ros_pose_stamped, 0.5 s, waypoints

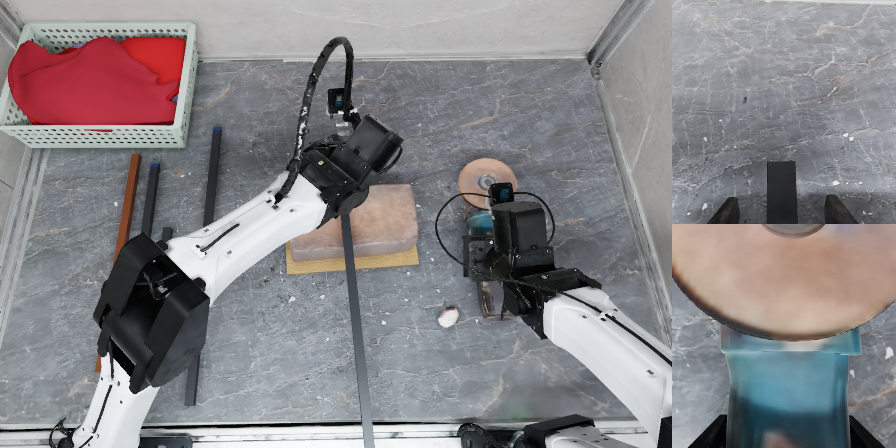R 323 -281 43, 56 -10 -82, 1 -99 13, 64. L 476 -24 97, 71 6 -70, 7 -100 -1, 49. Camera 71 -14 781, 37 -1 -93, -2 -100 0
right_pose: {position: {x: 0.3227, y: -0.2811, z: 0.0429}, orientation: {x: 0.955, y: 0.021, z: 0.290, w: 0.059}}
right_gripper: {position: 0.0642}
left_pose: {position: {x: 0.4762, y: -0.0240, z: 0.0969}, orientation: {x: -0.921, y: -0.030, z: -0.387, w: 0.019}}
left_gripper: {position: 0.0495}

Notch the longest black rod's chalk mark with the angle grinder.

right_pose: {position: {x: 0.3319, y: -0.2754, z: 0.0426}, orientation: {x: 0.949, y: -0.003, z: 0.313, w: 0.034}}
right_gripper: {position: 0.0942}
left_pose: {position: {x: 0.4763, y: -0.0244, z: 0.0975}, orientation: {x: -0.921, y: -0.030, z: -0.388, w: 0.019}}
left_gripper: {position: 0.0081}
